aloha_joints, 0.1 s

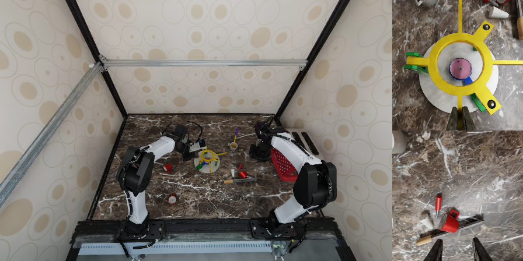R joints 7 94 74 -67 -2 30, 302 -261 118, 6 4 -100, -37 -93 -6, 35. L joints -24 109 74 -32 34 52, 348 45 83, 6 -64 -76, -99 -11 1, 5. Camera -120 66 885, 63 -2 -77, -2 -100 1
[-0.413, 1.905, 1.290, -0.558, 0.602, 0.914, 0.05, 0.118, 1.634, 1.296, -1.163, -0.027, 0.516, 0.38]

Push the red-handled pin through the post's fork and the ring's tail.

[-0.413, 1.905, 1.290, -0.558, 0.602, 0.914, 0.00, 0.114, 1.846, 1.460, -1.310, -0.128, 0.614, 0.36]
